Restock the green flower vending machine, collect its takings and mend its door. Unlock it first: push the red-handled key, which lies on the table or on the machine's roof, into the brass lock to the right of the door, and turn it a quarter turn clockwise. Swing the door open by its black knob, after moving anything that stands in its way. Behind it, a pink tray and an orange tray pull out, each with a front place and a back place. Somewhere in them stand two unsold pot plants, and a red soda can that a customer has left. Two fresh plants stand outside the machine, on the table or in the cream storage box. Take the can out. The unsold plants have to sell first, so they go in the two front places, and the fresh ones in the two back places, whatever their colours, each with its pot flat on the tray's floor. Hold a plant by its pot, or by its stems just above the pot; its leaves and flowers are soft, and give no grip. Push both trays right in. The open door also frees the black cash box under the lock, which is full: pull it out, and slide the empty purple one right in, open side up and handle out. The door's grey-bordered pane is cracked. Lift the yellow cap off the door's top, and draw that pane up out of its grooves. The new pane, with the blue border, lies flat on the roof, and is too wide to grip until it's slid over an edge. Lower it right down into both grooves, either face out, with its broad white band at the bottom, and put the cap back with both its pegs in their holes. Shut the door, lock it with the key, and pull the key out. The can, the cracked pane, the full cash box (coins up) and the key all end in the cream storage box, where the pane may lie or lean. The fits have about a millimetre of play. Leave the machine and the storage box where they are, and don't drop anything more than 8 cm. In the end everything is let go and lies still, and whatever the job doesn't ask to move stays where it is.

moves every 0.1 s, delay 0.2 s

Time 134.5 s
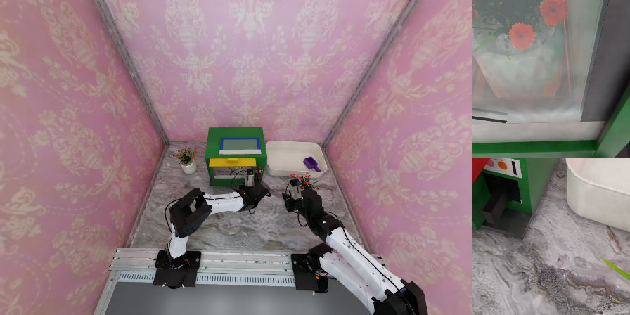C552 R560687342475555580596500529037 L516697365500549587600500500018

L495500486500505499507
L488500473500509500500
L485500466500511500500
L480500461499513502500
L477500462500513502500
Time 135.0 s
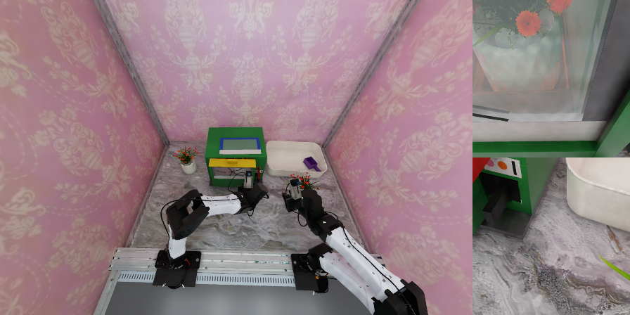C552 R560687342475555580596500529037 L514697362505549587600498495018

L477500465500512502500
L473499466500512502500
L470499468500512502500
L471499470500511501500
L468499472500511501500
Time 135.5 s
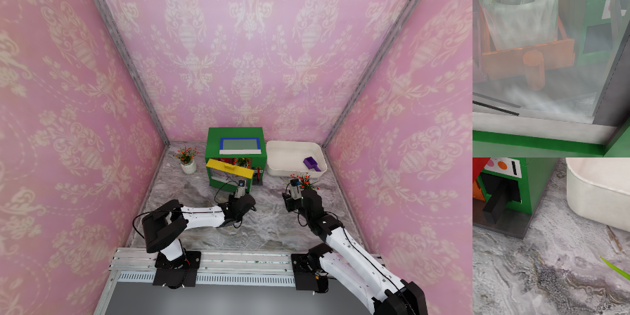C552 R560687342475555580596500529037 L506697349520549585598498478019

L466498474501511501500
L467498477501511501500
L465498478501512501500
L464498481501513501500
L466498483501512501500
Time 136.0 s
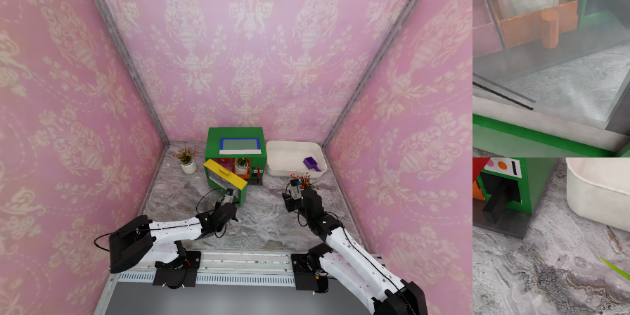C552 R560687342475555580596500529037 L493697338533550580593498463019

L464498485501512501500
L462498488501513501500
L465498490502512500500
L463499492502512500500
L462499495502512500500
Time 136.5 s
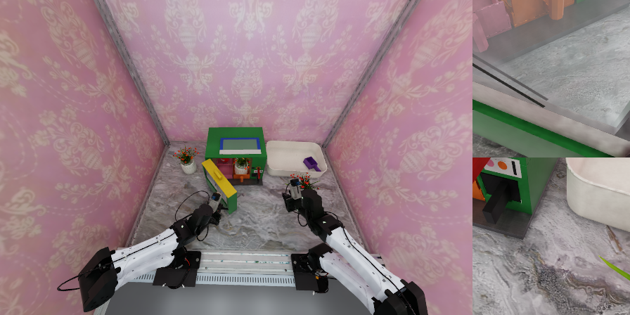C552 R560687342475555580596500529037 L478697332546551573585498448019

L465499496501512500500
L464498499502513501500
L468496501503515501500
L469496502503514501500
L481495501504511501500
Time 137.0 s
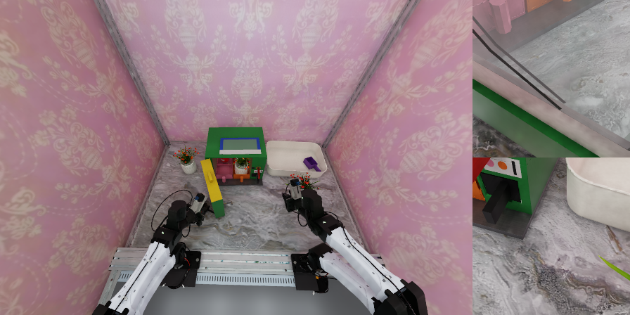C552 R560687342475555580596500529037 L463697331556550566578495437019

L487495501505511501500
L489495502504510501500
L488495502503510500500
L490495502503509500500
L492495502503507500500
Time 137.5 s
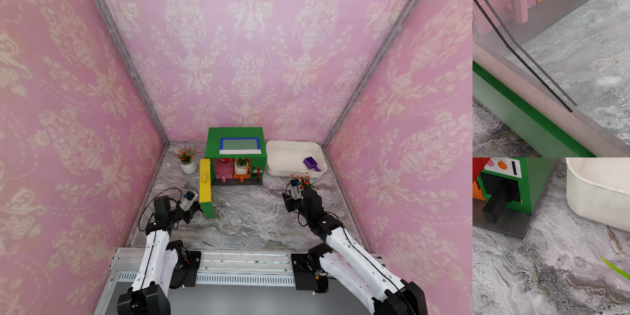C552 R560687342475555580596500529037 L453697333561550561572496431018

L493495501503506500500
L493495501503505500500
L493495501503505500500
L493495501503505500500
L495495500503504500500
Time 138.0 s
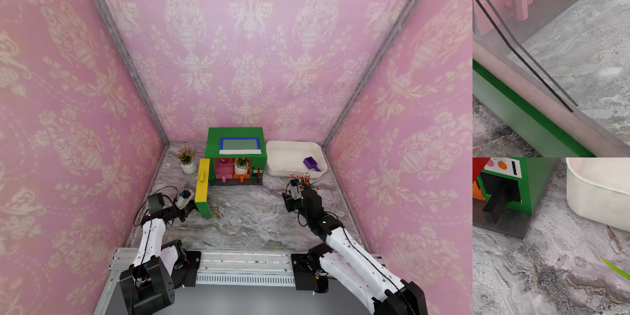C552 R560687342475555580596500529037 L449697334566550556567496426018

L498496499502503500500
L501497498
L501497498
L501497498
L502497498
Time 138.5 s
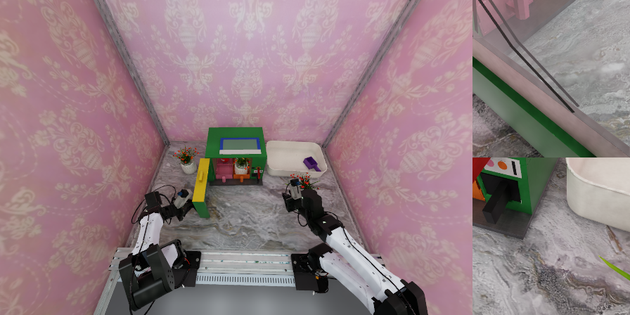C552 R560687342475555580596500529037 L447697335568550554564496424018

L502497498
L502497498
L502497498
R485504505500498500500 L502497499501500499527
R471507509501496500500 L502497499501500499527
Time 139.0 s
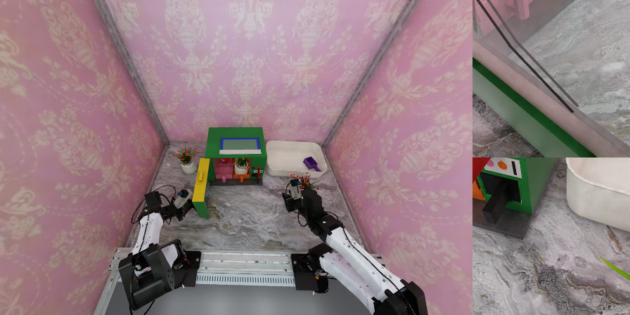C552 R560687342475555580596500529037 L447697335568550554564497423018

R460508514501495501500 L501498499500500498516
R471506513
R473500515503500502500
R469495517506499503500
R459499518505497503500
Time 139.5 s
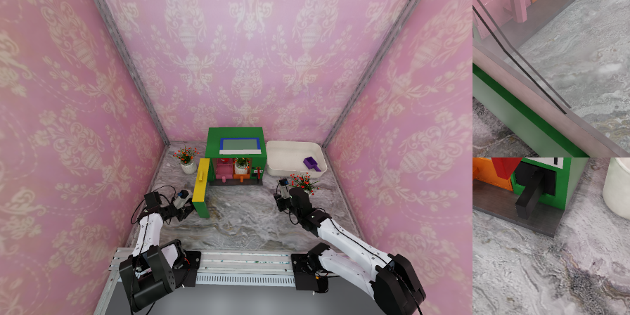C552 R549692344471559576593500536037 L447696335568549554563497423044

R471501514503498502500
R472501514504499502500
R468499516504499503500
R458504517503497502500
R470504512502498502500
